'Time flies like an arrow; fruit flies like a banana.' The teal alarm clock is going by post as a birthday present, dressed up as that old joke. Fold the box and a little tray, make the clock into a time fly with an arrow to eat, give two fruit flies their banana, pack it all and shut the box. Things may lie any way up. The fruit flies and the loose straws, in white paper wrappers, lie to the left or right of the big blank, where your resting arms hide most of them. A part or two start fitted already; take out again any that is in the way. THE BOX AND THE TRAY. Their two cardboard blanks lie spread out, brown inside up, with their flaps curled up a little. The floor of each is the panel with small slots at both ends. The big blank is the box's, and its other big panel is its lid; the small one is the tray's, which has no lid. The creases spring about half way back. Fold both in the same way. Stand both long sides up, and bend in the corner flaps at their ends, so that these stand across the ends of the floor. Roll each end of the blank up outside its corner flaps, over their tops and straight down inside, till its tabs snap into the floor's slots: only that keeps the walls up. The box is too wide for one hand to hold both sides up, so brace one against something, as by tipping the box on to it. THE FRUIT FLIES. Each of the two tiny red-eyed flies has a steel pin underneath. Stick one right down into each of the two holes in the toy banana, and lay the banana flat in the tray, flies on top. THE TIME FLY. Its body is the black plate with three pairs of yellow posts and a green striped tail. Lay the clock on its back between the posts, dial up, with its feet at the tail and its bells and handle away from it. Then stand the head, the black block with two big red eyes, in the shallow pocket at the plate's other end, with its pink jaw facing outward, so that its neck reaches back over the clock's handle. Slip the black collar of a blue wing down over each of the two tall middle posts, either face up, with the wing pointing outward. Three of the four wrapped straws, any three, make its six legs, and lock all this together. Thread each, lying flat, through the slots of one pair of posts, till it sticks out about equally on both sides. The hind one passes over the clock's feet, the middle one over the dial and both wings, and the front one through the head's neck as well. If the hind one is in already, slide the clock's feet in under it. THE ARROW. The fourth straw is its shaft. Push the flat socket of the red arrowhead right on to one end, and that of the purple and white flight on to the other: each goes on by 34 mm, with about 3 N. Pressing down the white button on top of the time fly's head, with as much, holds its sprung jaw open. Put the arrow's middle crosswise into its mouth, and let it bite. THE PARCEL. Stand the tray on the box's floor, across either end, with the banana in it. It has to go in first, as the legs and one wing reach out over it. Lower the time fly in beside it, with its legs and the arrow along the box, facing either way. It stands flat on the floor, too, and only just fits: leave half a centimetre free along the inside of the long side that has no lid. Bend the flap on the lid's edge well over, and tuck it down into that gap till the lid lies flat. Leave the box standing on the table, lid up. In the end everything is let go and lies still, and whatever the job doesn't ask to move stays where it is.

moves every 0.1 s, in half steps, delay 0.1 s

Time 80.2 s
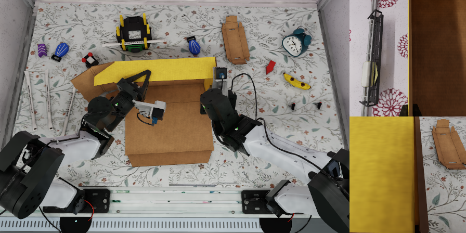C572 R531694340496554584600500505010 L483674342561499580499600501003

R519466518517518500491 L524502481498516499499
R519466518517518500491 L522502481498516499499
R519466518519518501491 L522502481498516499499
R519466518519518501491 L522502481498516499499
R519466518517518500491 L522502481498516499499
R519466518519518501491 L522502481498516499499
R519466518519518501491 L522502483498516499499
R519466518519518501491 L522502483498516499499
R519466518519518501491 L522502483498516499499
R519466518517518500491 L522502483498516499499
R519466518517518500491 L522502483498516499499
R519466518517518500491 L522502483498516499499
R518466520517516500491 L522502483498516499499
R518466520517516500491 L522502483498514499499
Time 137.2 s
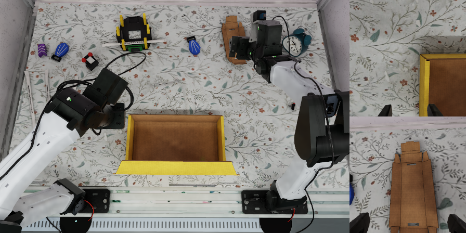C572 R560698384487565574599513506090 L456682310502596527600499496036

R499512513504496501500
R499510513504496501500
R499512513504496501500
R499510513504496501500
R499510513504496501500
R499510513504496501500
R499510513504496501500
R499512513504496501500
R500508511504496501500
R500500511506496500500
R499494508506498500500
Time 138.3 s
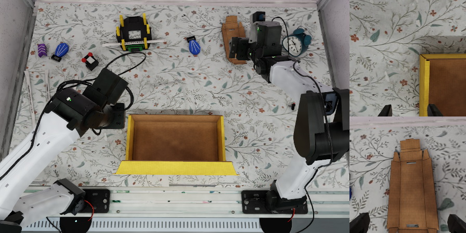C572 R560700385486566574599513507090 L456682310502596527600499496036

R499496508
R498498506
R498498506
R498498506
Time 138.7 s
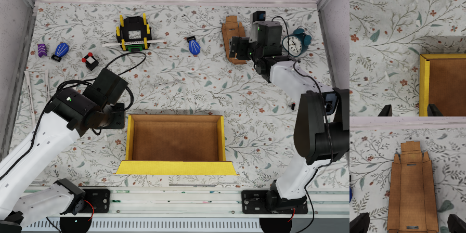C572 R560700385485565575599513508090 L456682310502596527600499496036

R499500504
R498498506
R499500504
R499500504
R499500504
R499500504
R499500504
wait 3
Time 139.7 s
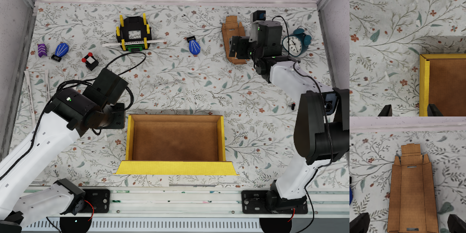C572 R560699386485564576599513508090 L456682310502596527600499496036

hold
hold
hold
hold
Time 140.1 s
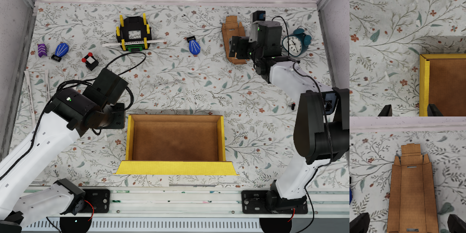C572 R560700386485564576599513508090 L456682310502596527600499496036

hold
R500516504
R501534509
R500548511
R500550511502498501500
R501528509
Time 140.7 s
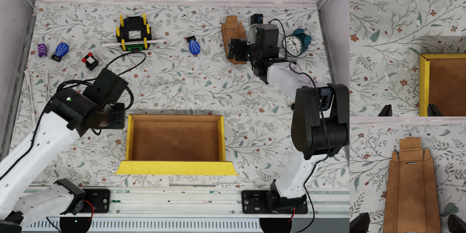C572 R560706387485565575599513508090 L456682310502596527600499496036

R501516513506500500500
R503508516508500501500
R503512516506500500500
R504514512
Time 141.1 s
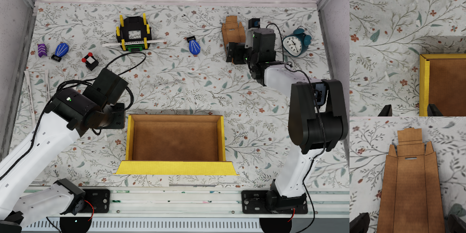C572 R559711388484564575599513509090 L456682310502596527600499496036

R505514510
R503510510
R503506508
R503506508
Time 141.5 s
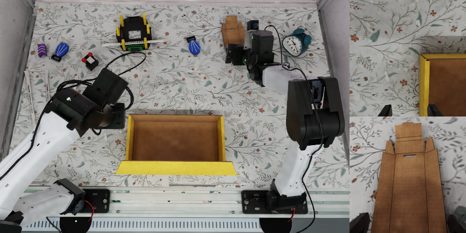C572 R559714388484564575599513510090 L456682310502596527600499496036

R503508508
R504508506
R503506503
R503500503
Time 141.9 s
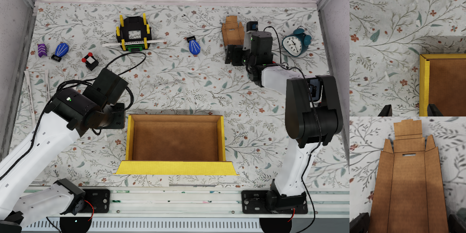C572 R559716389484564575599513510090 L456682310502596527600499496036

R503498503
R503498503
R504498501
R504498501
R504498501
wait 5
R496500500
R489500500
R485500499
R481500499
R485502501500502494500
R487506501502502488500
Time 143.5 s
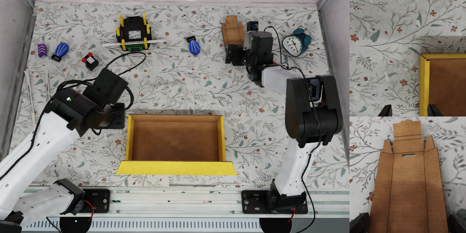C572 R560716389484563576599513510090 L456682310502596527600499496036

R489508500502502484500
R493510502503502480500
R497510501502502477500
R499510502503502475500
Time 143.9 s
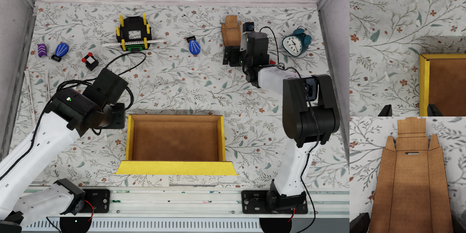C572 R558717389487563576599509510090 L456682310502596527600499496036

R499508502503502482500
R499506502502502488500
R500502500501504492493
R500500500500504494493
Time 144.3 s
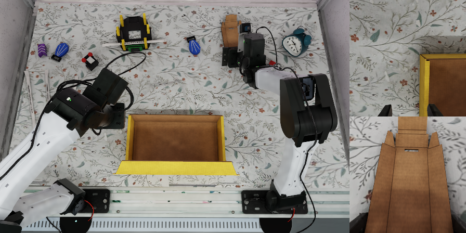C572 R558718389492563577599500510089 L456682310502596527600499496036

R498498499500502496488
R498500495498502495491
R498502493495502496487
R499504491493502495491
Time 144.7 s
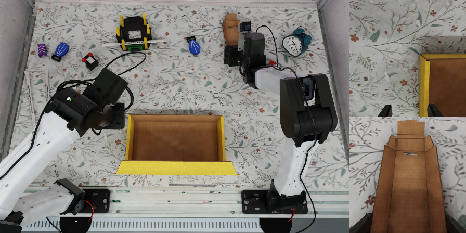C572 R558716391492561579599500510076 L456682310502596527600499496036

R498504489493502495487
R499506487491502495491
R501506487491502495487
R501506487491502495491
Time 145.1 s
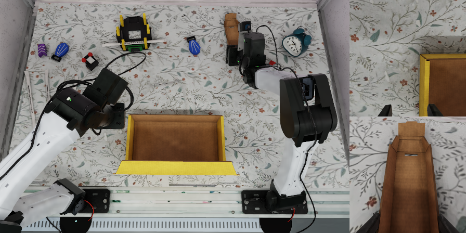C572 R558716391492560579599500510062 L456682310502596527600499496036

R501508487491502495504
R500508489491502495507
R500510489493502495500
R499510491493502495500
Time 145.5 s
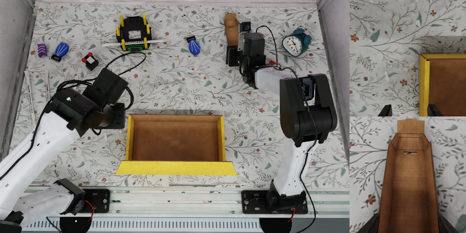C572 R558716390492561579599499510061 L456682310502596527600499496036

R499512491495502496500
R499516491495502496500
R499516491493502495500
R499516491493502495500
R499514491493502495500
R499516491493502495500
R499516491493502495500
R499516491493502495500
R499514491495502496500
R499516491493502495500
R499514491495502496500
R499514491495502496500
R499514491495502496500
R499516491495502496500
R499516491495502496500
R499514491494502498500
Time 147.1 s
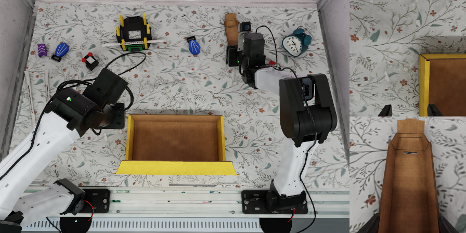C572 R558716390493561579600499510061 L456682310502596527600499496036

R499514491494502498500
R499514491494502498500
R499514491494502498500
R499514491494500498500
R499514491494500498500
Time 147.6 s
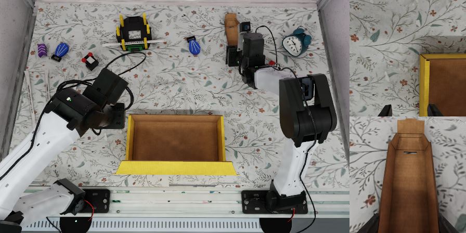C572 R558716390493561579600499510061 L456682310502596527600499496036

R499514491494500498500
R499514491494500498500
R499514491494500498500
R499514491494500498500
R499514491494500498500
R499514491494500498500
R499514491494500500500
R500514494
R500512494
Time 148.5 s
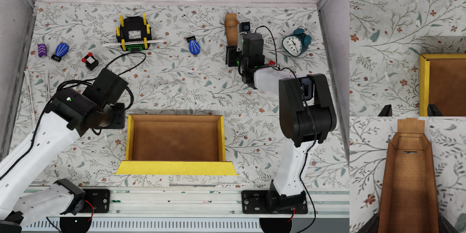C572 R558717390494561579600498509061 L456682310502596527600499496036

R500512494
R500512494
R500512494
R500512494
R500512494
R500512494
R500512494496500500495
R500512494496500500495
R499504497498500499494
R501504498498500499495
R503504499
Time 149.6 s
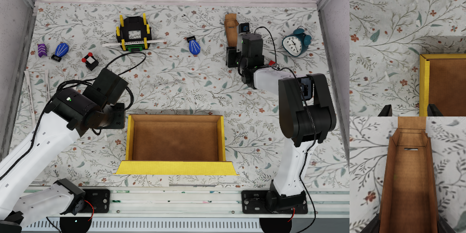C572 R558718390494563578600498510055 L456682310502596527600499496036

R503504499
R503504499
R503504499
R503502499498502499495
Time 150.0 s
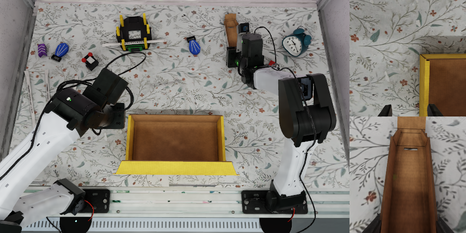C572 R558718390494563578600498510054 L456682310502596527600499496036

R503504499498502499495
R503502499500502500494
R503504499500502500495
R503504499500502500495
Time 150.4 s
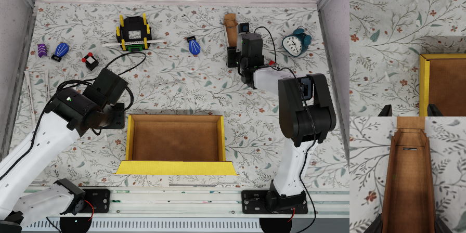C572 R558718390494563577600498510051 L456682310502596527600499496036

R503504499500502500507
R503504499
R503504499
R503504499
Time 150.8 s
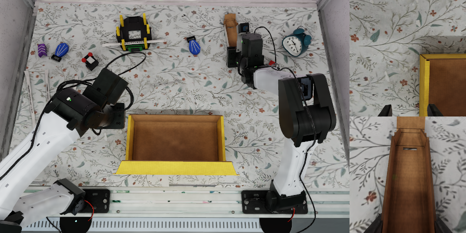C572 R558718390494563577600498510051 L456682310502596527600499496036

R503502499
R503502499
R503504499
R503502499
R503504499
R503504499
R503504499
R503502499
R503502499
R503502499
R503504499
R503502499
R503504499
R503502499
R500502500 L508476514499488497500
R498500499 L517454528496476494500
R498484499 L529458543493462491508
R500470500 L530482546489454489508
R500446500 L526512540484450492509
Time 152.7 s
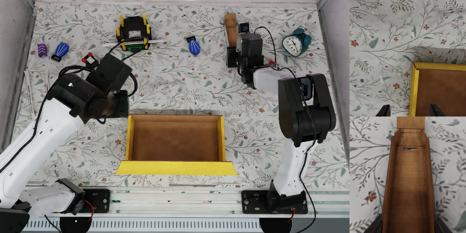C572 R558718390494563578600498509051 L460676316502596528600496504039

R499420502 L528520538483448489505
R481404488500484500500 L531518542485446488507
R460392481502470501500 L532514544486446486500
R438396478508456501500 L532514544487446489506
